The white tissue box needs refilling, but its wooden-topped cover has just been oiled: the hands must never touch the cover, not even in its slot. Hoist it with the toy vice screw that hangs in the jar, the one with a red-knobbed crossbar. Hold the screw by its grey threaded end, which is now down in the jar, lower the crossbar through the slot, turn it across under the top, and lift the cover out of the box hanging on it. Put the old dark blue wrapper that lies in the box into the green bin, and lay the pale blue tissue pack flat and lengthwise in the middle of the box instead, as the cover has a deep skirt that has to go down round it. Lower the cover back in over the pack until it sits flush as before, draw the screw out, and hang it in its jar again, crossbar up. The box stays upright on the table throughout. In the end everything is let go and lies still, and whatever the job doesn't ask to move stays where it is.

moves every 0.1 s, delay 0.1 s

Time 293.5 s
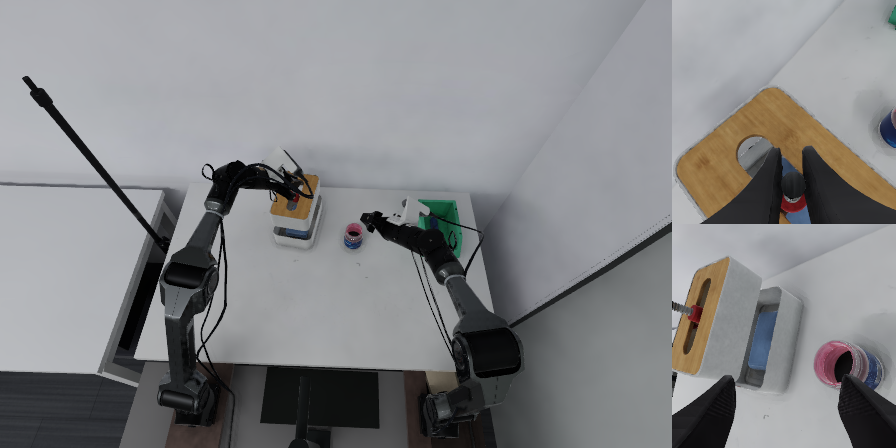C558 R525702377449556565575566503055 L475700408557568546561502421011

hold
hold
L502501499501500500490
L502502498502500501490
L503504496505500504490
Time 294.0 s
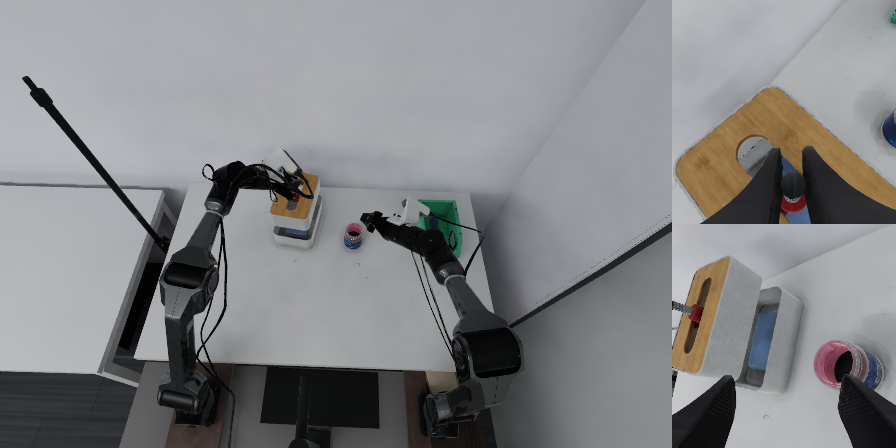C558 R525702377449556565575566503055 L475702408557568546561503421011

L505502493508500506490
L505500492510500508490
L504500493511500509490
L502499495509500508490
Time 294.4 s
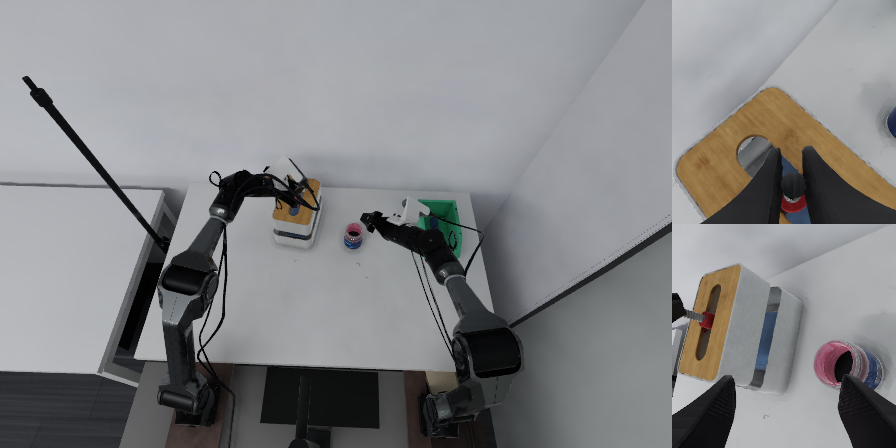C558 R525702377449556565575566503055 L477704405553568550560512421011

L500499497508500506490
L498497499506500504490
L497495500504500503490
L497494501503500502490
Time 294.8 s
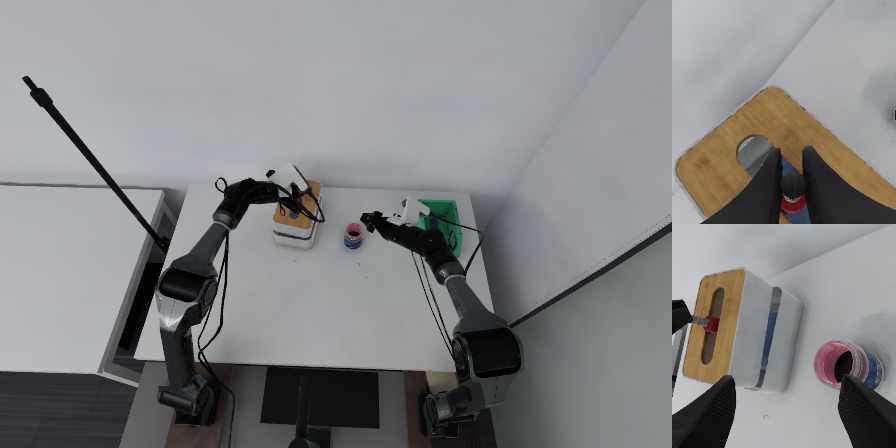C558 R525702377449556565575566503055 L478706404551568553560517422011

L498493501503500502490
L498493501503500502490
L498493501503500502490
L497493501503500502490
L497493501
L498494501
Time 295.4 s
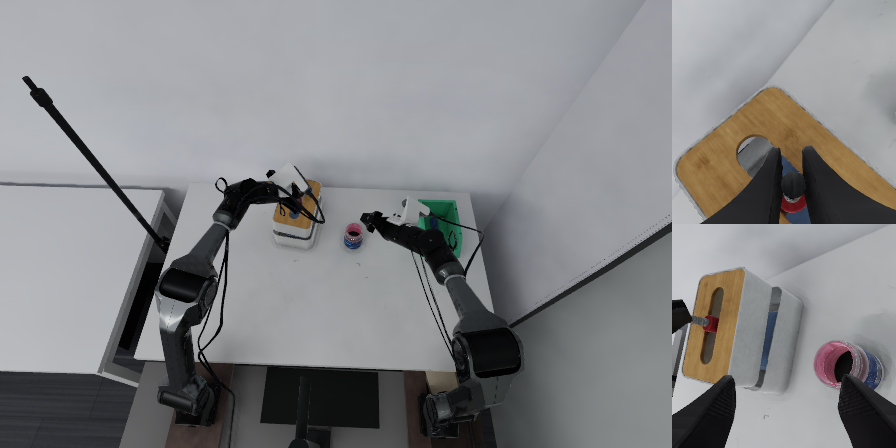C558 R525702377449556565575566503055 L478705404550568554559518422011

L498496501
L498497501
L498497501
L498496501
L498497501
L498497501
L498497501
L498497501
L498497501
L499497501
L499497500
hold
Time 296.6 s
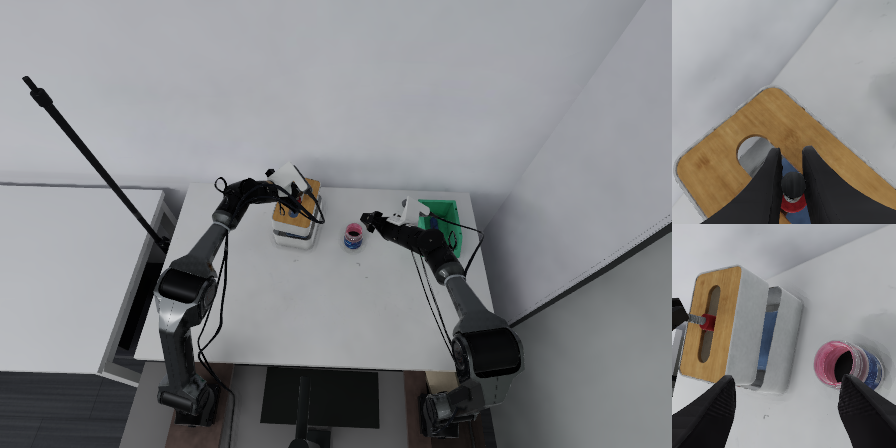C558 R525702377449556565575566503055 L477705404550568555559520422011

hold
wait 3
L501502501
L501505502499500500490
L502508503
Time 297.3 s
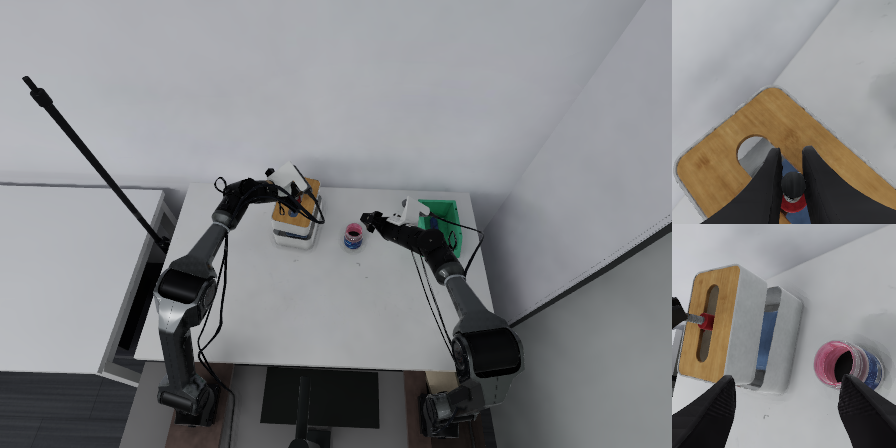C558 R525702377449556565575566503055 L477704404549567555559521422011

L502511503498500500490
L502515504
L501518505497500500490
L501516504496500500490
L501514502496500500490
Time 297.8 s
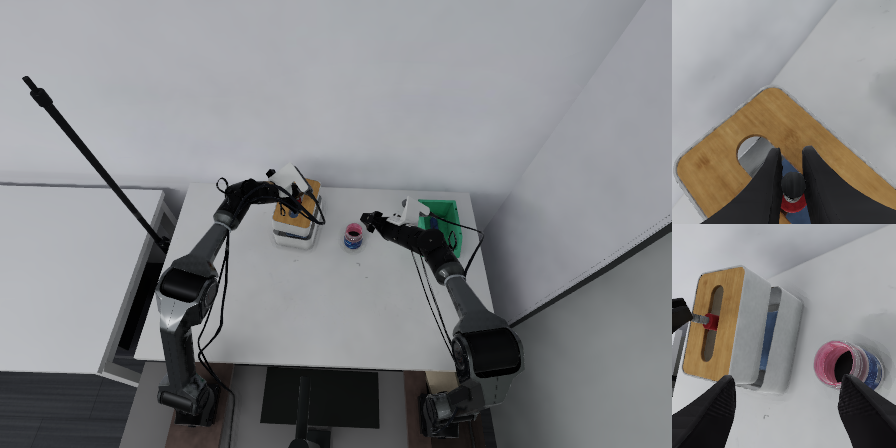C558 R525702377449556565575566503055 L477707405549568554559520422011

L500511500497500500490
L500509497497500500490
L500510495496500500490
L500510494496500500490
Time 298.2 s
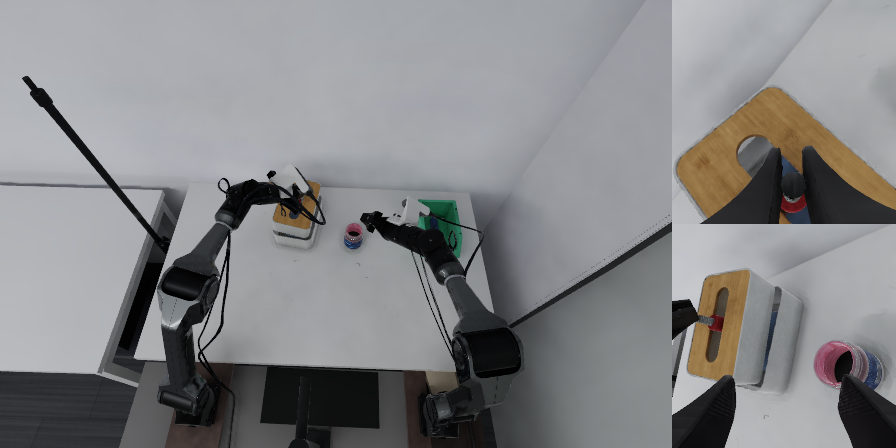C558 R525702377449556565575566503055 L477708405549569554559520422011

L500508494496500500490
L500507494497500500490
L500506496
L500507498
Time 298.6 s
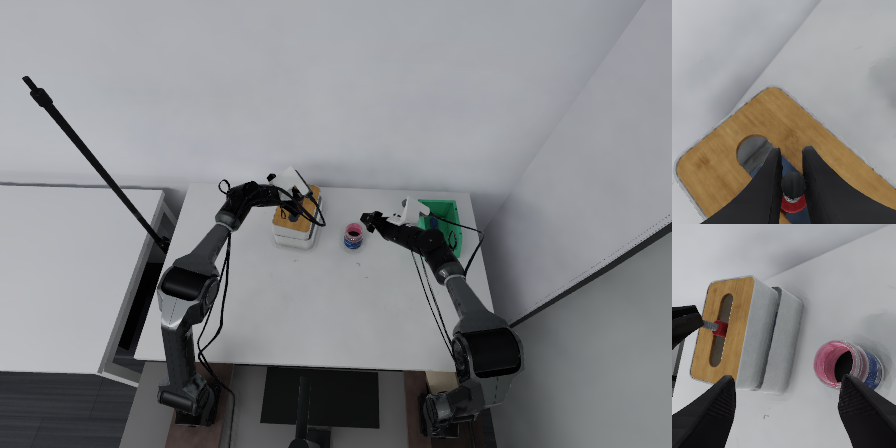C558 R525702377449556565575566503055 L477710404548570552559518421011

L501509500497500500490
L501511501497500500490
L502512501496500500490
L502513502496501500490
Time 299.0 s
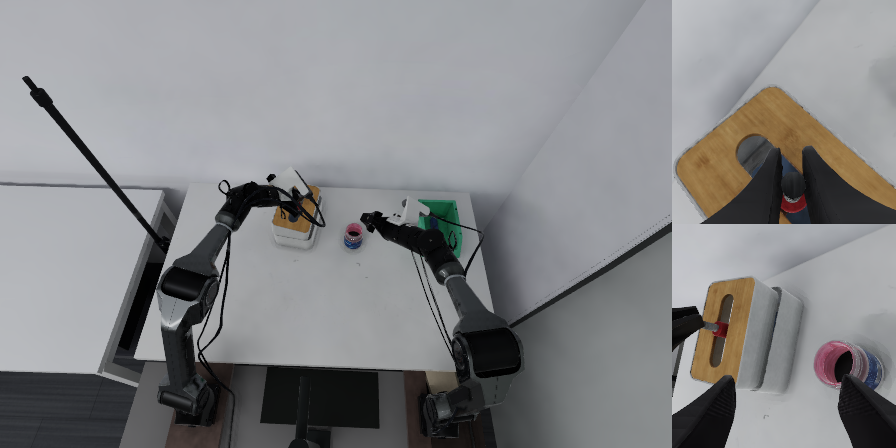C558 R525702377449556565575566503055 L477711404548570552559518421011

L504512501497501500490
L507510499497502499490
L508508498497502499490
L509507498498502499490
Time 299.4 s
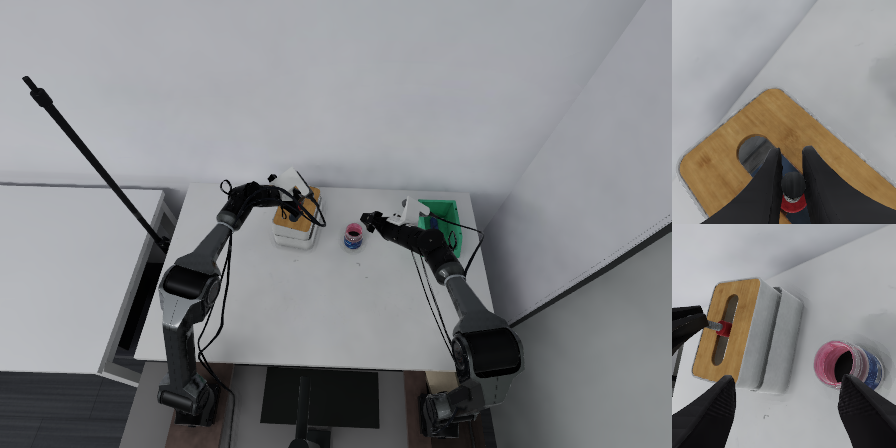C558 R525702377449556565575566503055 L477712404548571552558518421011

L507509500497501499490
L504511501497501499490
L502512502496500499490
L501512502496500499490
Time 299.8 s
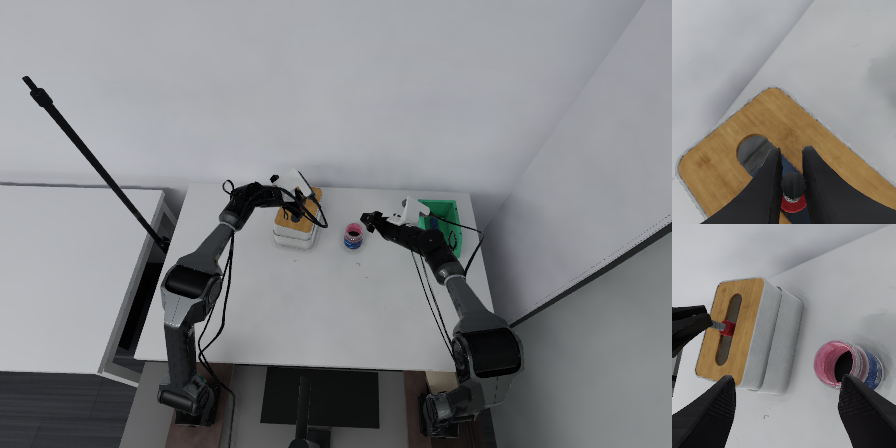C558 R525702377449556565575566503055 L479713405548571551558518420011

L501510501497500499490
L501508500497500499490
L500507500
L500507499
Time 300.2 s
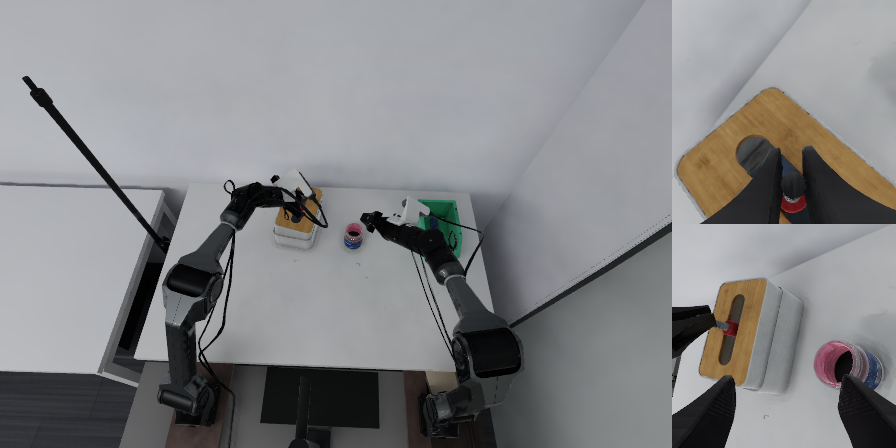C558 R525702377449556565575566503055 L479714405548571551558518420011

L500507499
L501507499
L501507499
L500507500
L500507499
L500507499
L500507499
L500507499
L501507499
L501506499
L501505499
L501503499
L501502499
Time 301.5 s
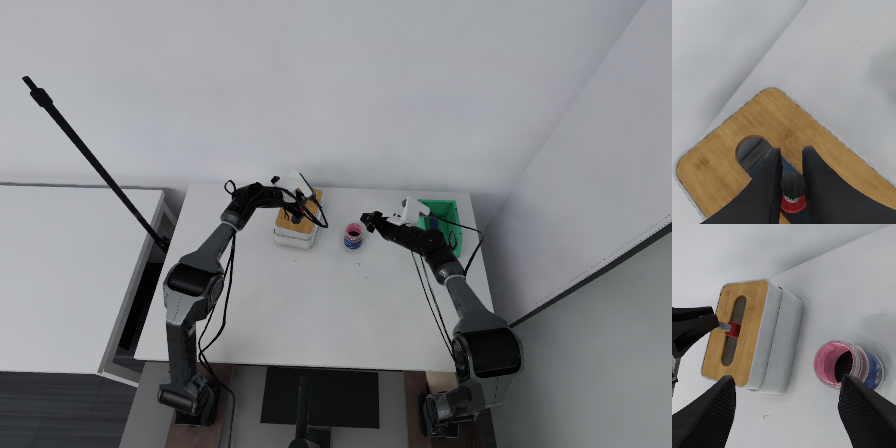C558 R525702377449556565575566503055 L479715405548572550558517420011

L501502499
L501502499
L501502499
L501502499
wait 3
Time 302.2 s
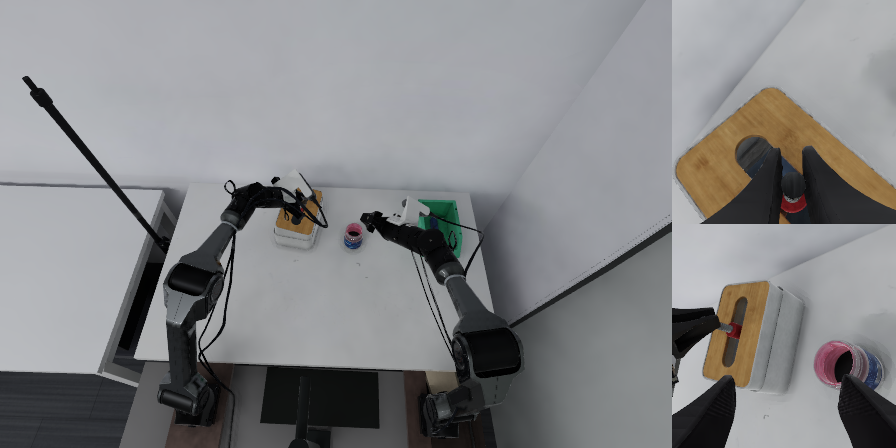C558 R525702377449556565575566503055 L479716405549572549558516420011

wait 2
L500500500499500499490
L498500500498500497490
L498500501497500495490
L497500501496501494490
L496499501496501493490
L497499500496501493490
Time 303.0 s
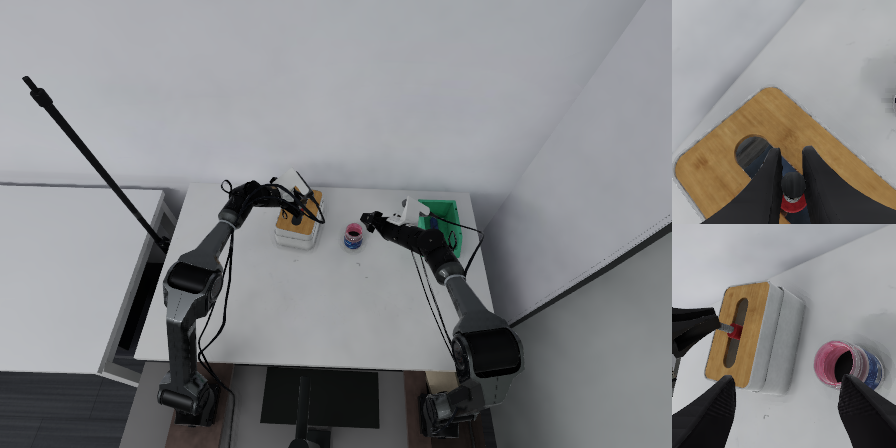C558 R525702377449556565575566503055 L478716405553571546559508420011

L497498500497501493490
L498500499497502494490
L498501499497502494490
L499505498497502496490
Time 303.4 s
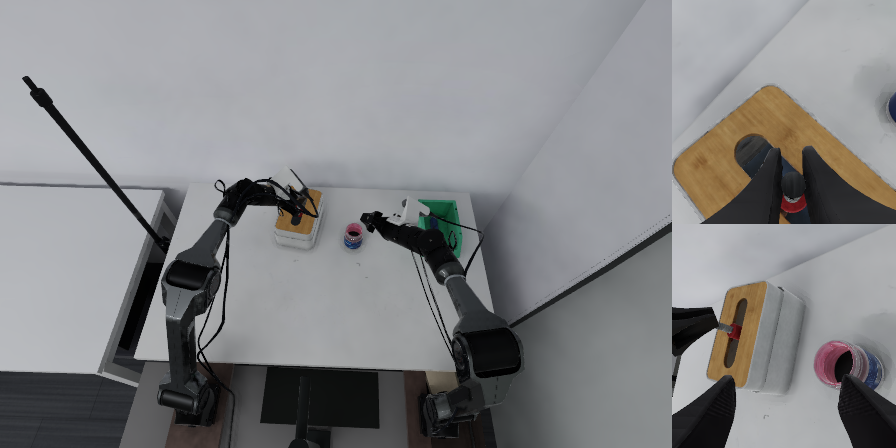C558 R525702377449556565575566503055 L477716406558569544559501419011

L500509498498501497490
L501513497
L501516497
L501517497
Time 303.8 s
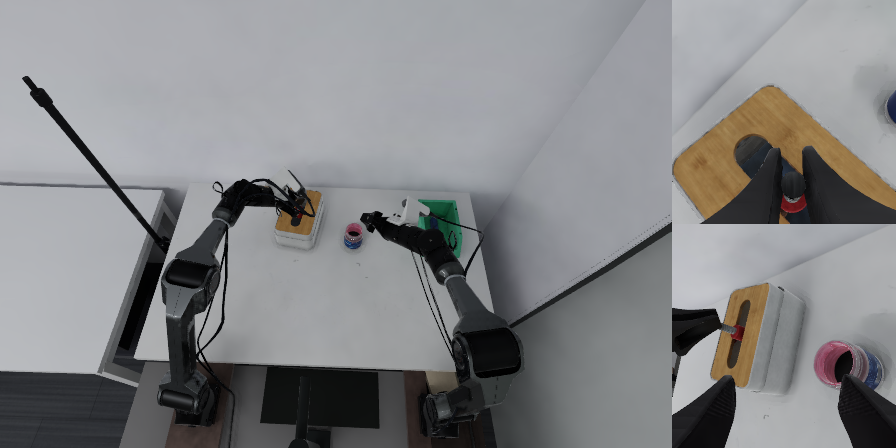C558 R525702377449556565575566503055 L477718406559568543559500419011

L501518497
L501515498
L501513498
L501509498499501500490
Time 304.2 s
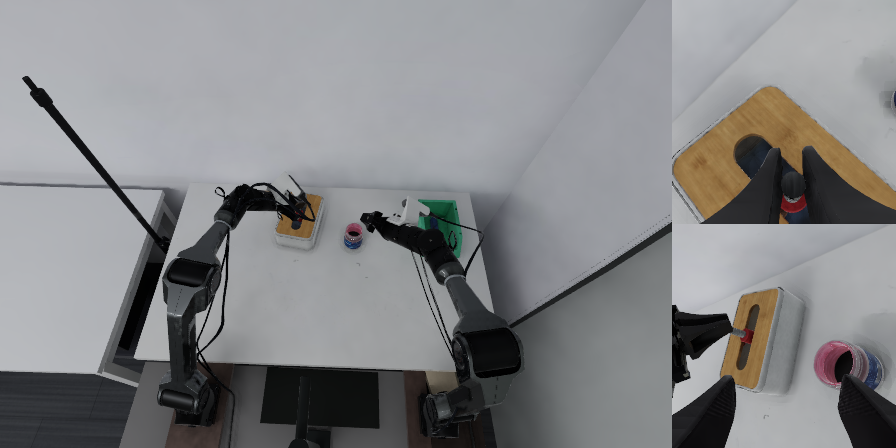C558 R525702377449556565575566503055 L476724406559568543559499419011

L501507498
L501505497
L501504497
L501504497
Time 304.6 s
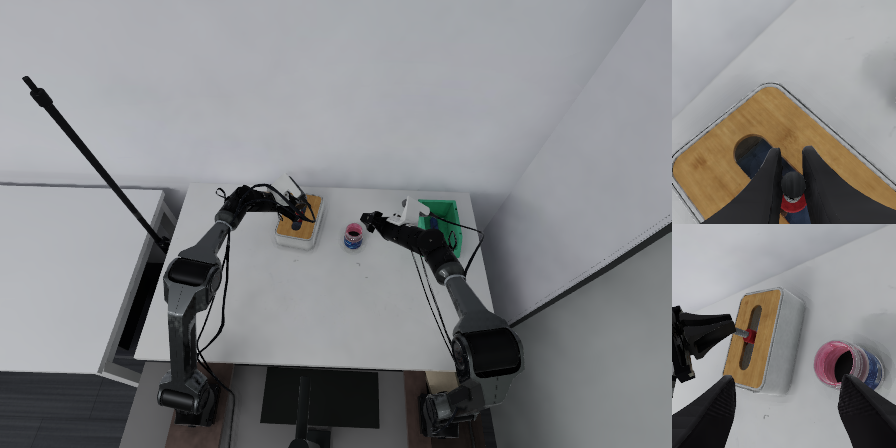C558 R525702377449556565575566503055 L476724406559568543559500419011

L501504496
L501504496
L501504496
L501504497
L501504496
L501503496
L501503497
L501503497
L501503497
L501503496
L501503497
L501503497
L501503497
L501503497
L501503497
L501503497
L501503497
L500503497
L501503497
L501503497
L500502498
L500502498
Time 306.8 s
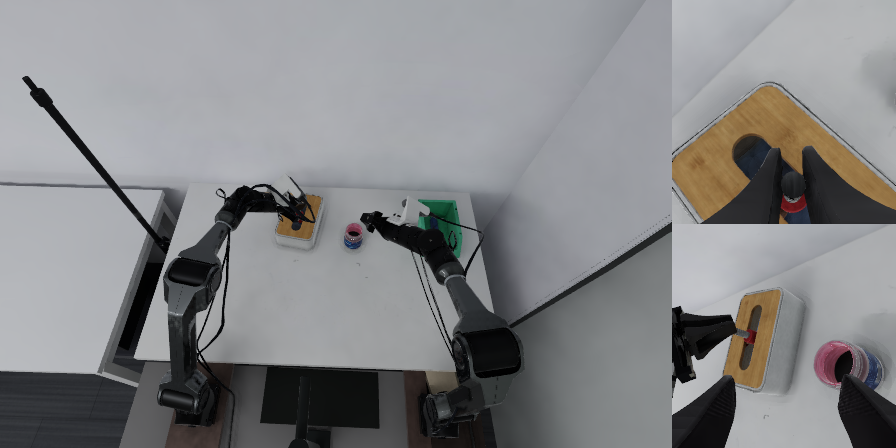C558 R525702377449556565575566503055 L476725406559568543559499419011

L501502498
L500501499500498501490
L499501499501495501490
L496499502502487502490
L495495504504481503490
L496491506506476502490
L496489507507474502490
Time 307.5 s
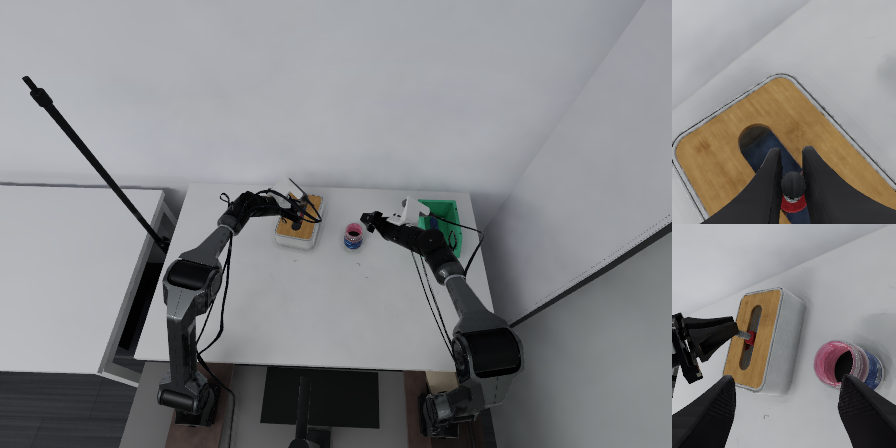C558 R525702377449556565575566503055 L476726406552569551570500429011

L497488508507476501490
L498486508507478500490
L498486507507483501490
L499485507508485501490
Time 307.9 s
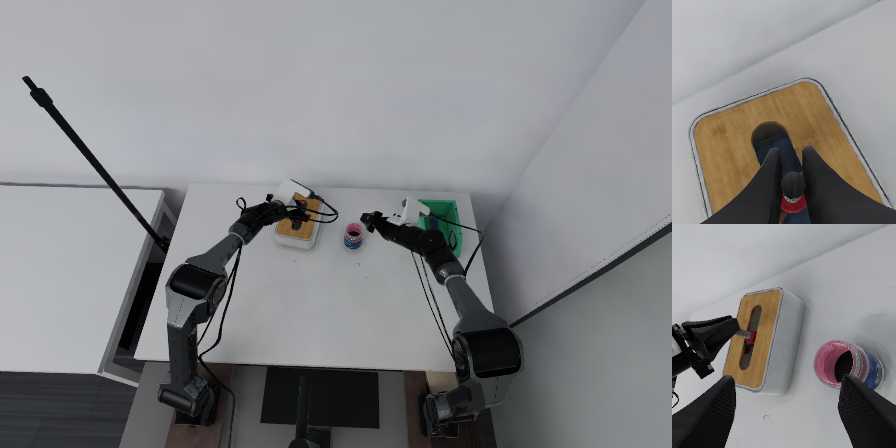C558 R525702377449556565575566503055 L476726407534569564588501452011

L499486507508488502490
L500486507508489501490
L500487507507489502490
L501489506506487502490
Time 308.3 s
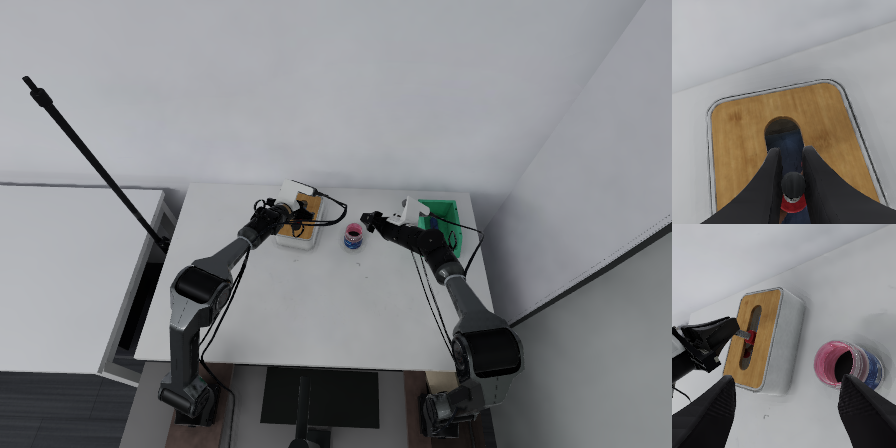C558 R525702377449556565575566503055 L475726408522569569595501469011

L500489506505484503490
L500490506505481504490
L498490507505479504490
L496489507506477505490
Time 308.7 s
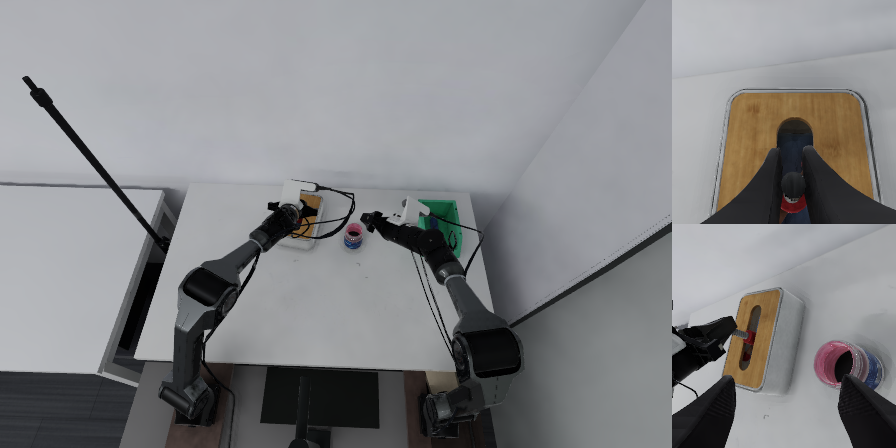C558 R525702377449556565575566503055 L474725408504569572600502493011

L494488507506476505490
L492486507506475506490
L490484507506476507490
L488483507506476507490
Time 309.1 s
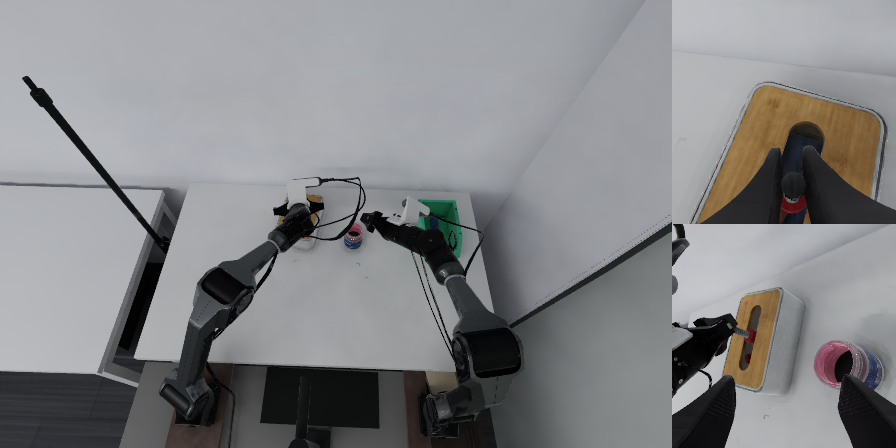C558 R525702377449556565575566503055 L474725409486569571598500520011

L488483506506482508490
L488483506506487508490
L489484505506493509490
L490485506506497509490
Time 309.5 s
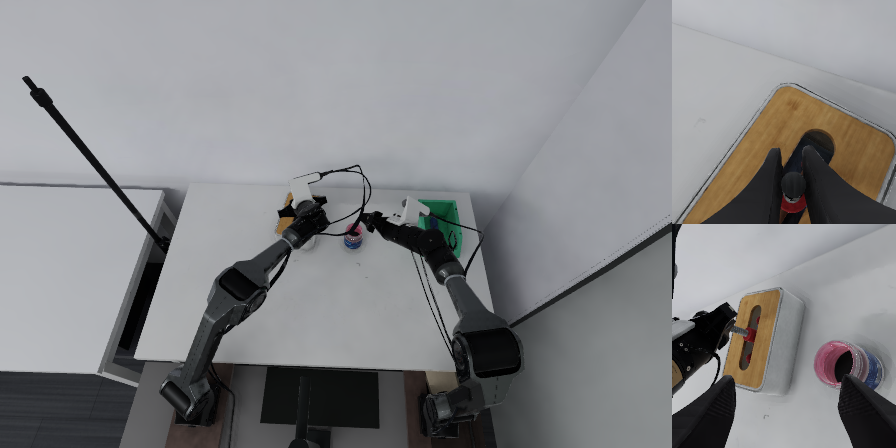C558 R525702377449556565575566503055 L473724409471569567592500539011

L491485506506499509490
L491484507506500509490
L492484507506501509490
L492484507506501509490
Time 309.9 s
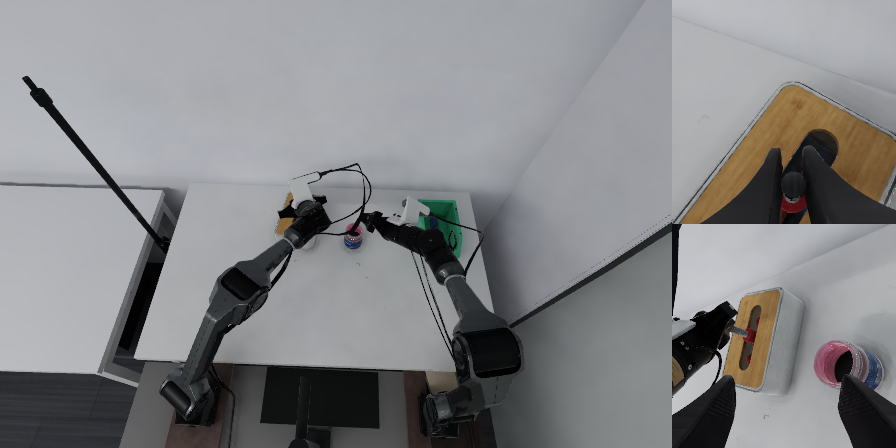C558 R525702377449556565575566503055 L473724409470569566591500541011

L492484507506501510490
L492484507506501510490
L492484507506501510490
L491484507506501510490
L491484507506501510490
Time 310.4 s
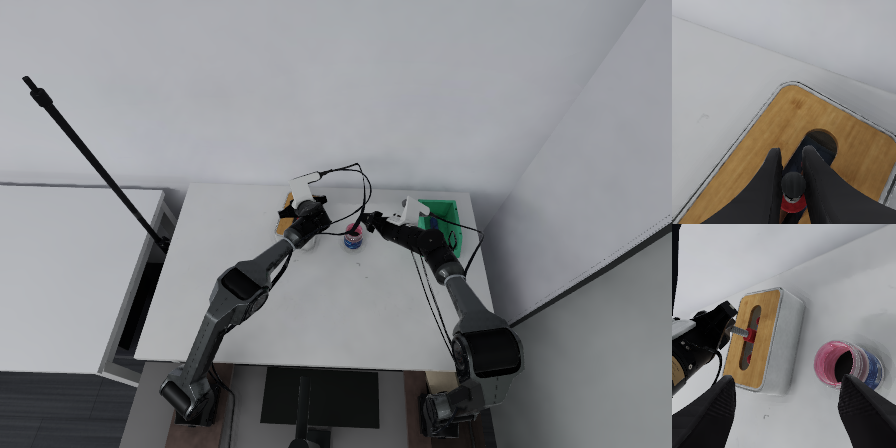C558 R525702377449556565575566503055 L473724409470569566591500542011

L492484507506501509490
L492485507506501509490
L492485507506501509490
L492485507506501509490
L491485507506501509490
L491485507506501509490
L492486506505501508490
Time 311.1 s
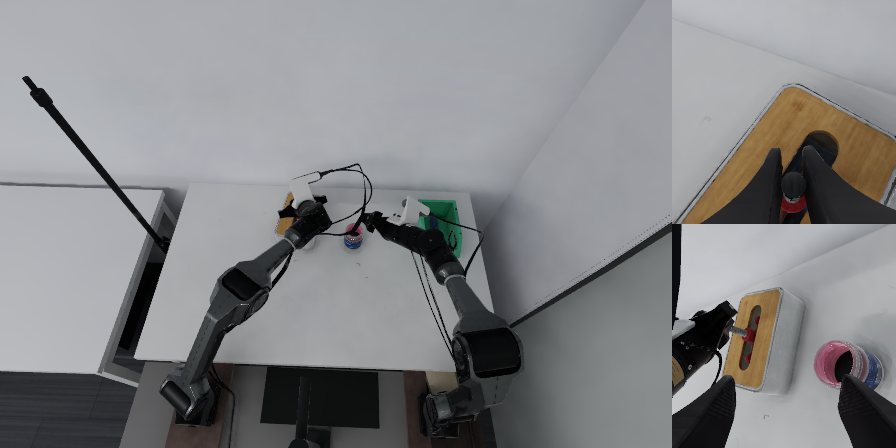C558 R525702377449556565575566503055 L473724409469568566591501542011

L493487506505501507490
L493488506504501507490
L493488506505501507490
L493488506505501507490
L493488505504501507490
L493488505504501507490
L493488506504501507490
L493488505504502507490
L493487504504502507490
L493484502504502507490
L493479501505502507490
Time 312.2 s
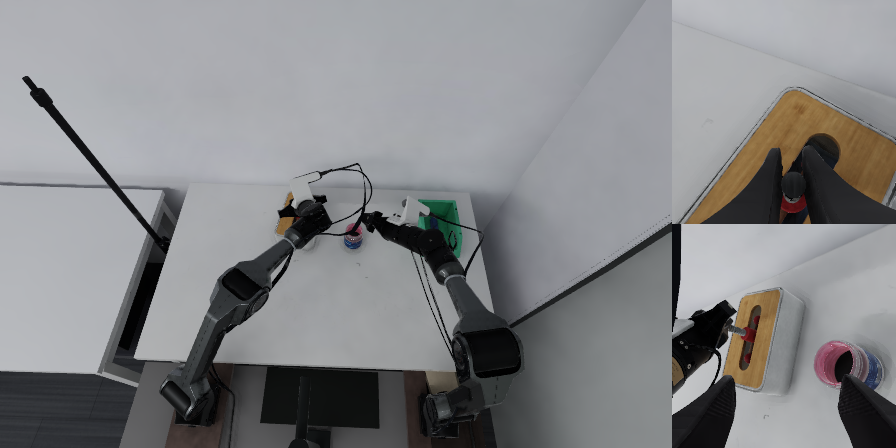C558 R525702377449556565575566503055 L473724409468568566591502542011

L493471501506502506490
L493464501506502505490
R501500500 L493459503505501505490
L493456504504501505490
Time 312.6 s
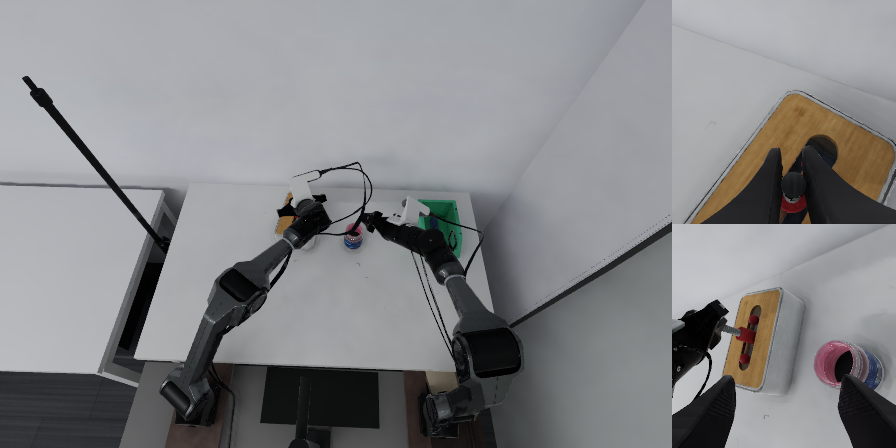C558 R525702377449556565575566503055 L473720408469567567591501542011

R505497497498501504500 L499460502501501500490
R509493495496503507500 L504468499499501496490
R518486491493506515500 L514481493496502487490
R525479487490509521500 L521493489495503481490
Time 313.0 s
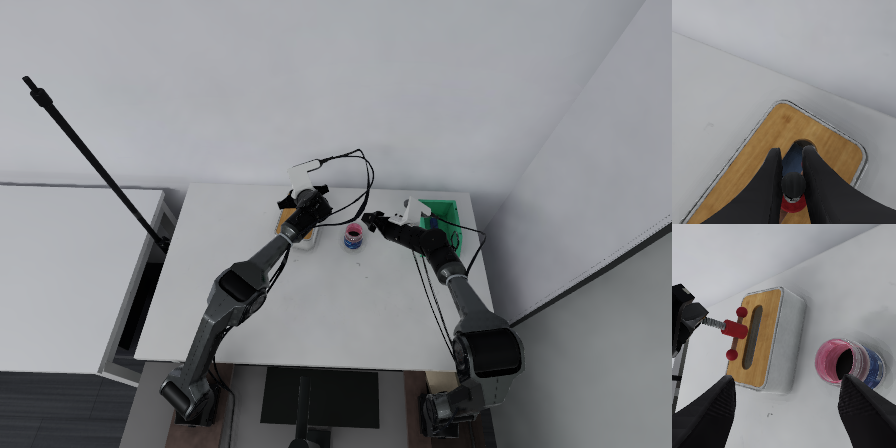C558 R527701377447555565572569500055 L476710407475571565591495541011

R529472482488511526500 L528497485494504476490
R529469479487511529500 L532491484495503473490
R527465475488510532500 L535483484497502470490
R526463474488510534500 L537480483498501469490
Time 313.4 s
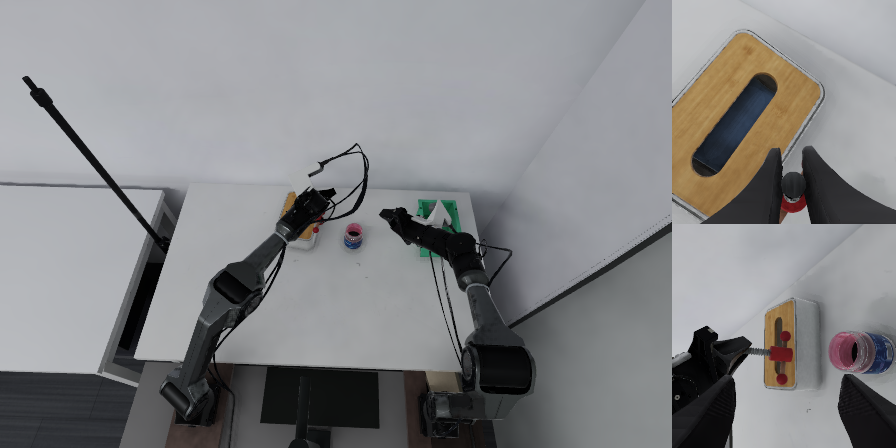C558 R536692373443547567552584484055 L486712399497584554587476542011

R522464474490508532500 L537476483498500468490
R518465475491506530500 L538473483498500467490
R511473480494503524500 L537471484497498467490
R506480484495502519500 L536470485496497466490
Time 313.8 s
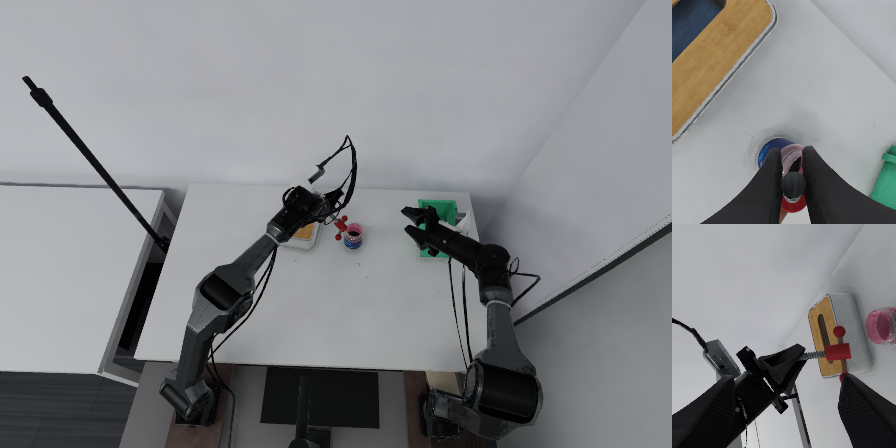C558 R545681366438535570522594473055 L499708390526585546574452547011

R501489490497500513500 L535469486495495466490
R499495494498499509500 L533469487494494466490
R497498496498499507500 L530468488493492465490
R497499496498499506500 L528466490492491465490
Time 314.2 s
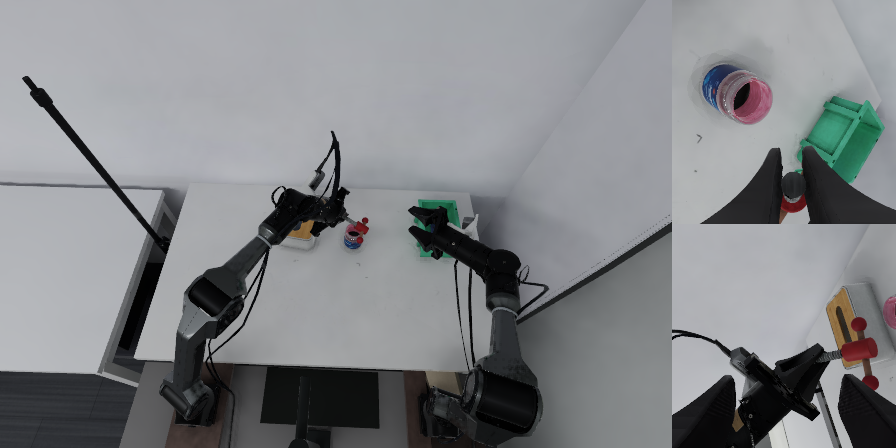C558 R546677363437530571513595472055 L510701381553576536550437559011

R497499497498499506500 L524464493491489465490
R497499497499498506500 L520463495490487465490
R497499497499498506500 L515464498490486467490
R497499497499498506500 L511466501490485470490
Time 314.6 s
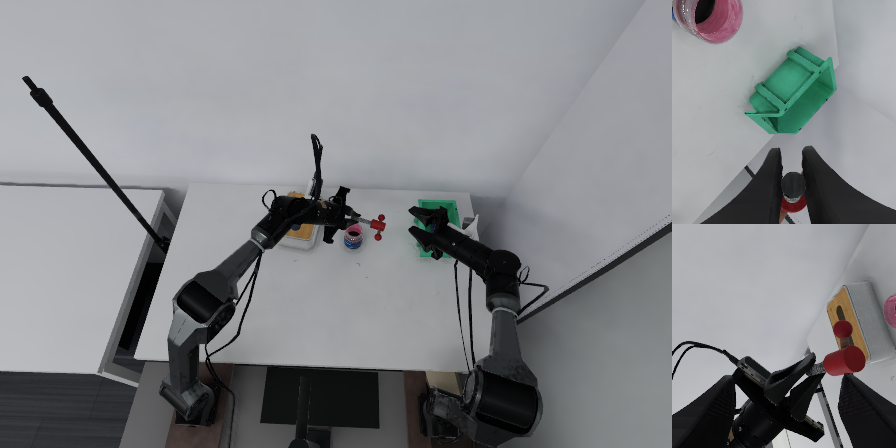C558 R546677363437530571513595471055 L517694377570563533526435571011

R497500497499499505500 L506471504493487476490
R497500497499499505500 L503476506495489482490
R497500498499499505500 L500482507498492488490
R497499498499499505500 L499487508500494492490
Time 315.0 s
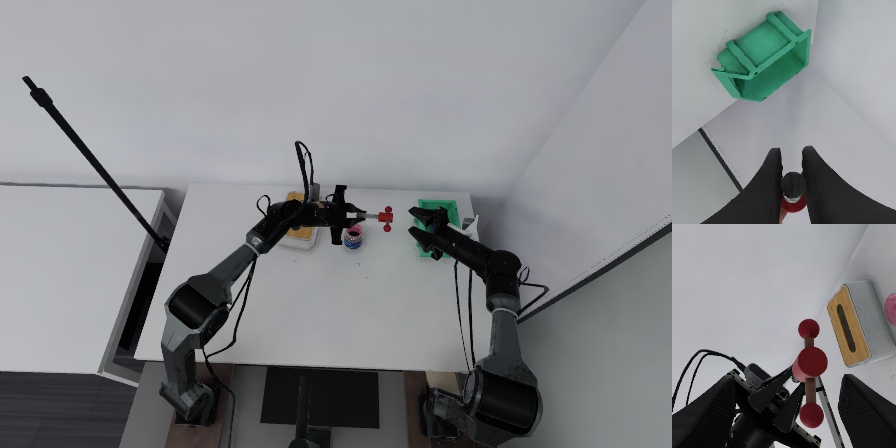C558 R546677363436530571512595471055 L519689375578552534505439579011

R497499498499499505500 L498489508501495494490
R497499498499499505500 L498490508502495495490
R497499498499499505500 L498490508502496495490
R497499498499499505500 L498489508502496495490
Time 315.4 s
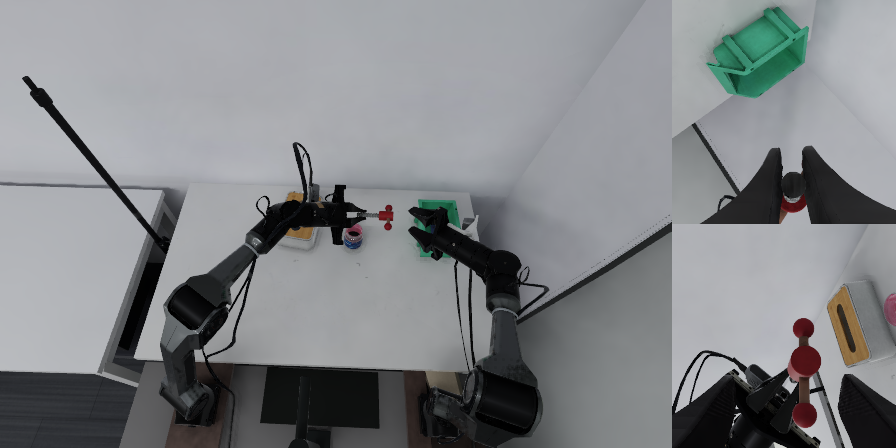C558 R546677363436530571512595471055 L520688375579551535503440580011

R497499498499499504500 L498489508502496495490
R498500498499499503500 L498490508502496496490
L498490508502496496490
L498490508502496496490
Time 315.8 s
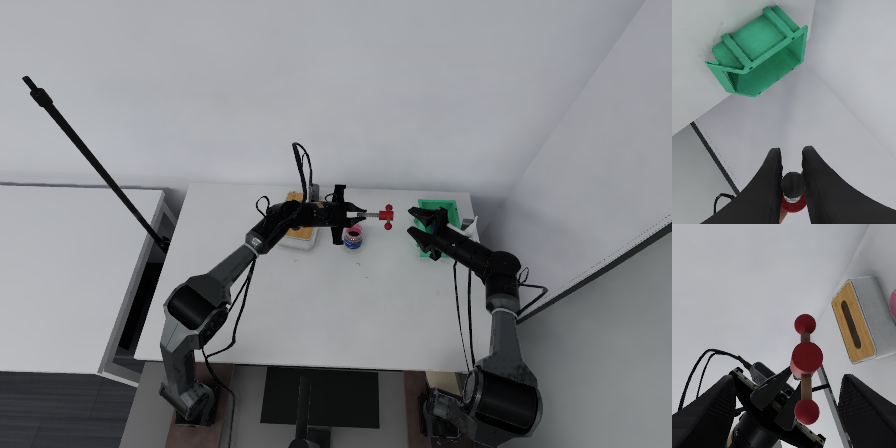C558 R546677363435528571509595471055 L520688375579550535503440580011

L498490508502496496490
L498490508502496496490
L498490508502496496490
L498490508502496496490
L498491507501497496490
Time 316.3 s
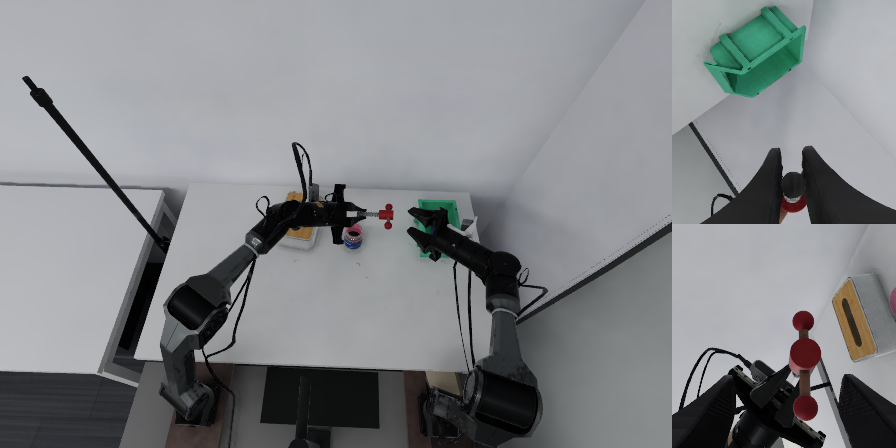C558 R545677362435528571509595471055 L519687376579549537501439580011

L499493504501498497490
L499496502
L500497501
L500498500
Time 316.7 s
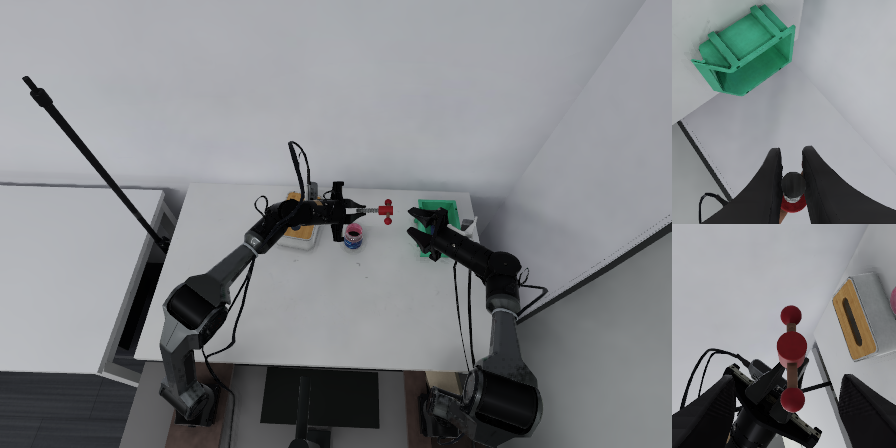C558 R545677362435528571508595471055 L519686377579547538498439580011

hold
hold
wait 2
R498501504501499499500
R495502507
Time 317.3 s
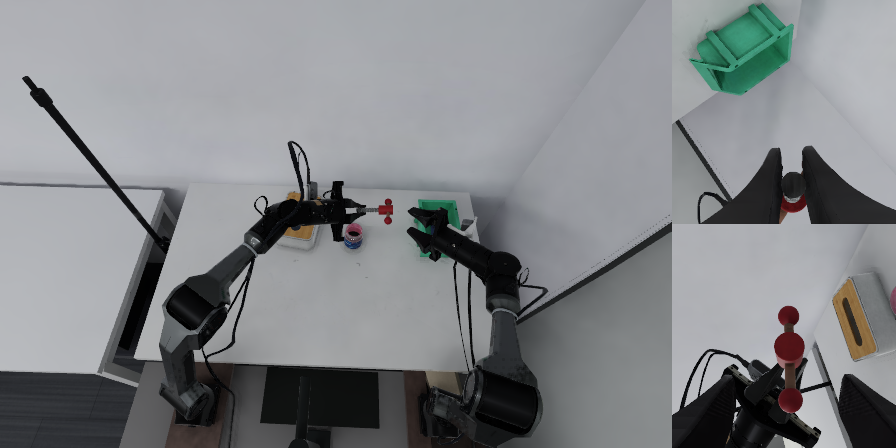C558 R545677362435528571508595470055 L519686377580547538498439579011

R490505515503499497500
R485506522504499496500
R482506525505499495500
R482505525505500496500
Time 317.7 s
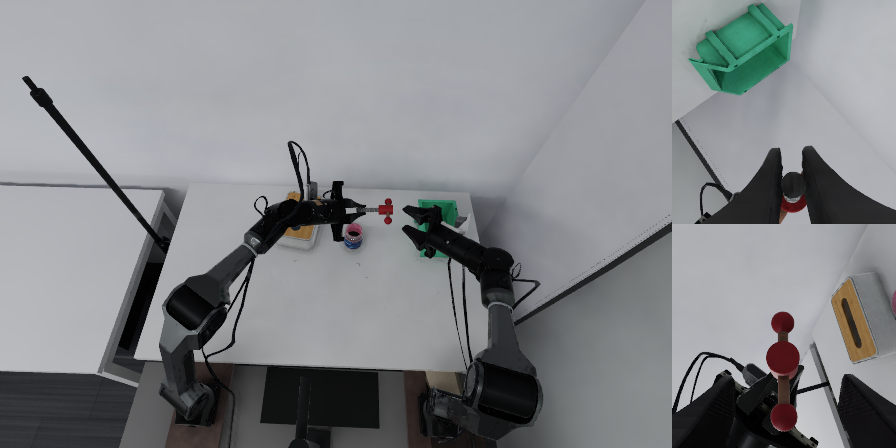C558 R541680367434528569510595471055 L519686377580547538498439579011

R483503522504500497500
R483502519503500498500
R486500514503500498500
R489498510503500497500
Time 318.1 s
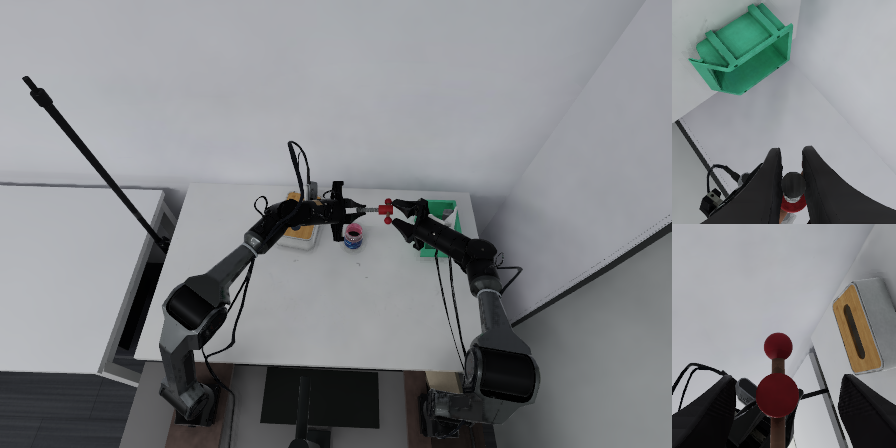C558 R537682373434528570510595471055 L519686377580547538498439579011

R494496506503500497500
R496494504504499497500
R497494502504499498500
R497493501504499497500
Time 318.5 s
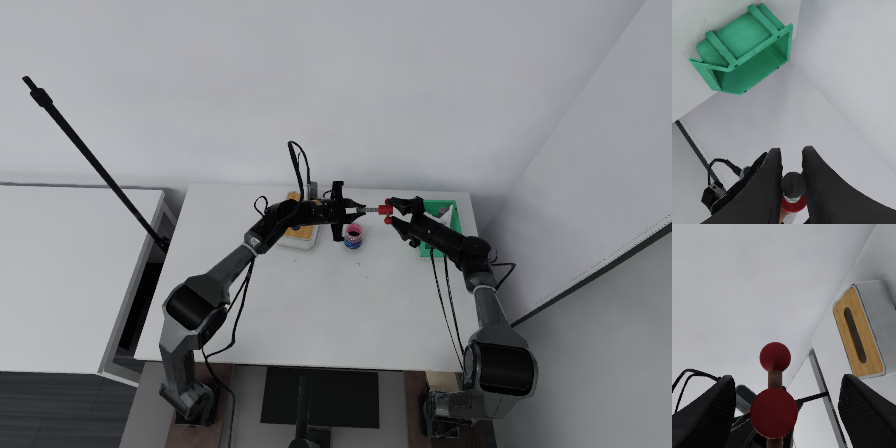C558 R536683375434528570510595471055 L519686377580547538498439579011

R497493500503499497500
R497494500503499497500
R497494500503499497500
R497494500503499497500
R497494500503499497500
R497494500503499497500
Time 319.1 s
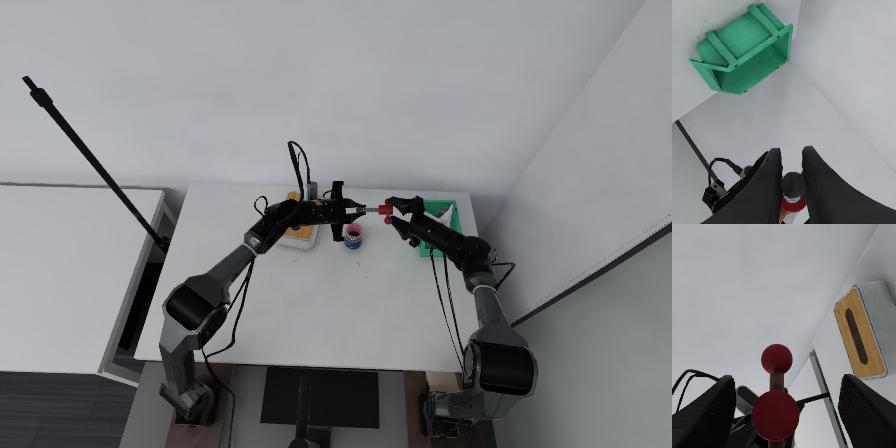C558 R535683375435528570510595472055 L519686377580547538498439579011

R498495500503499498500
R499497499502499498500
R500498499
R500498499
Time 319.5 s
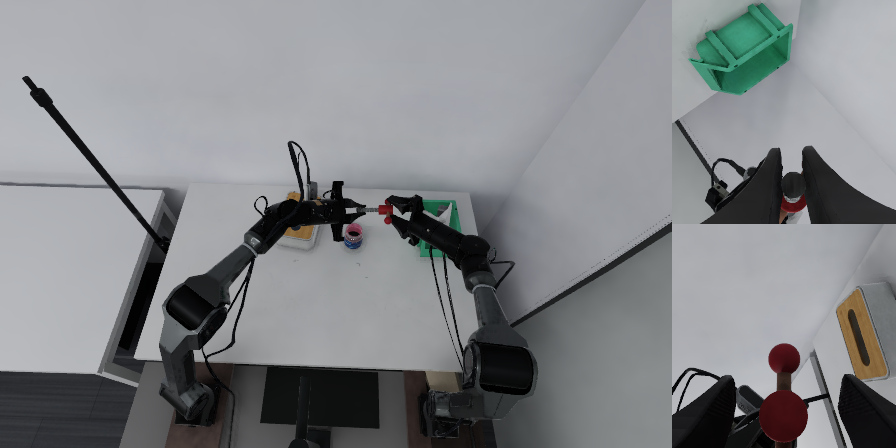C558 R535682375434527570511596473055 L519686377580547538498439579011

R500498499
R500498499
R500498499
R500498499
R500499499
R500499499
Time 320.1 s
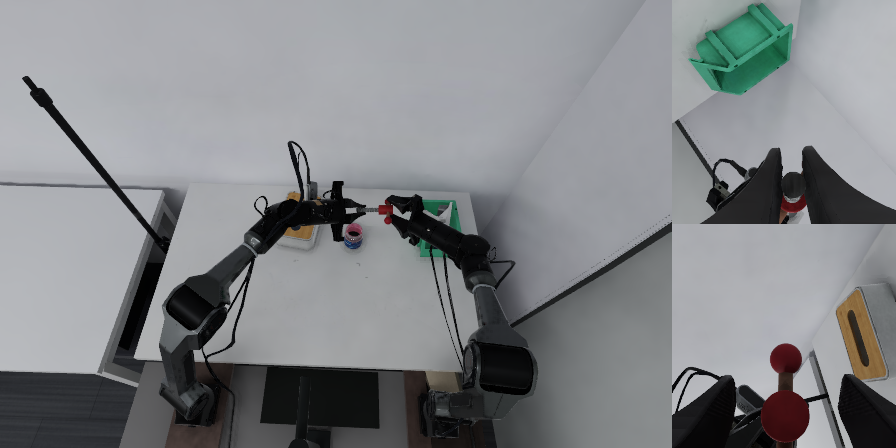C558 R535682375434528570512596474055 L519686377580547538498439579011

hold
R500499499
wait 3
R500499499500500500460
R500499499500500500460
R500499499500500500460
R500499499500500500477
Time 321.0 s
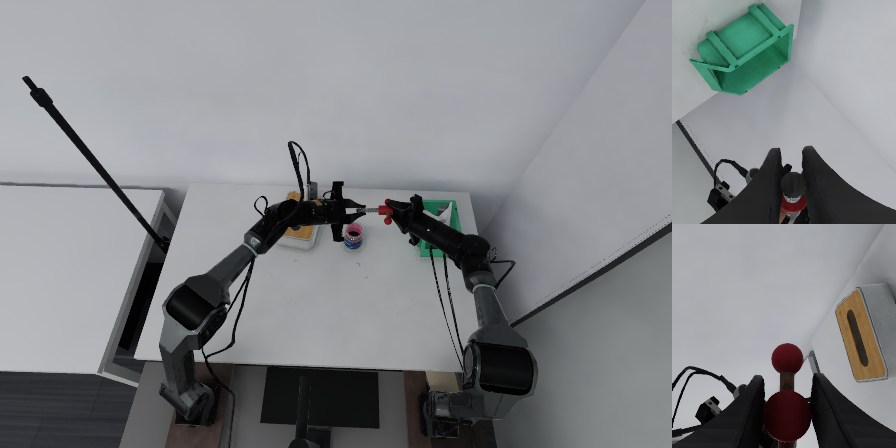C558 R535682375434528570512596474023 L519686377580547538498439579011

R500499499500500500478
R500499499500500500478
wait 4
L500500501500500500535
L500500501500500500535
L500500501500500500526
